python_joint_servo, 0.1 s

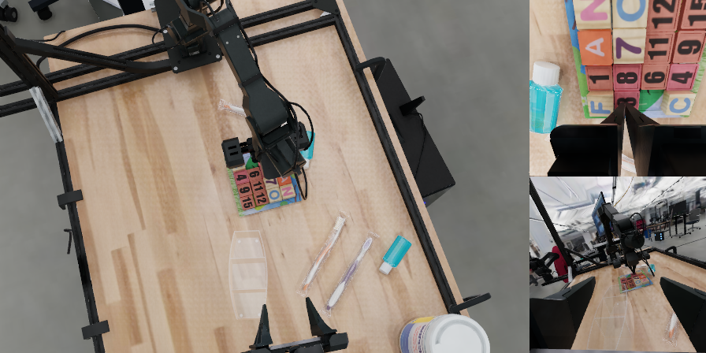R joints -5 0 -1 1 0 17, 26 -216 185, 11 99 -1, 95 -11 -28, 80. L joints 15 112 73 -52 1 17, 90 133 22, -1 3 -100, -100 3 1, 0. Camera -28 -254 1156, 9 28 -96, 96 -29 0
right.servo_j([-0.086, -0.006, -0.018, 0.019, 0.000, 0.298])
right.gripper.move(0.080)
left.servo_j([0.269, 1.962, 1.272, -0.910, 0.010, 0.300])
left.gripper.move(0.000)

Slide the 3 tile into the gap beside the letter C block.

left.servo_j([0.267, 1.964, 1.257, -0.893, 0.010, 0.291])
